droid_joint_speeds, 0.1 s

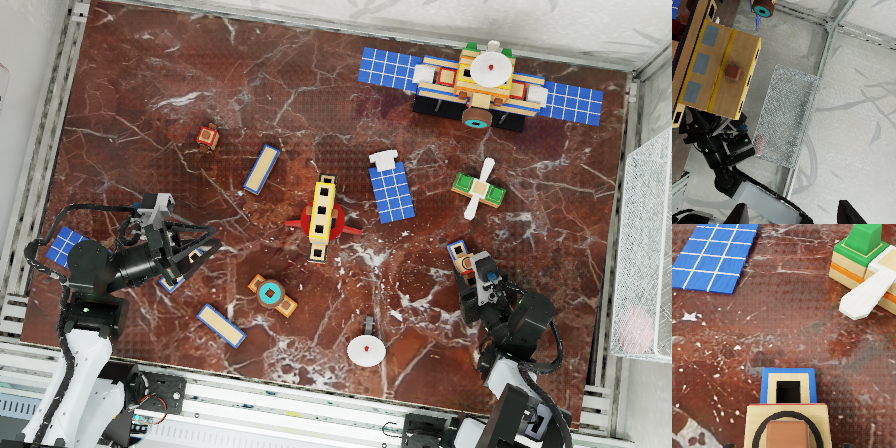R joints -16 89 14 33 -39 -29, 310 -284 33, 74 44 -51, 51 -86 -1, 47. L joints 1 57 24 25 62 -102, 268 162 239, 48 -87 -6, 31 11 94, 39. Camera 126 -62 1361, 17 3 -98, 15 -99 0

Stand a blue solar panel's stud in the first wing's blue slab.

[-0.14, -0.27, 0.03, -0.36, -0.11, -0.10, 0.50, -0.08, -0.67, 0.17, -1.50, -0.90, -0.08, 0.54]
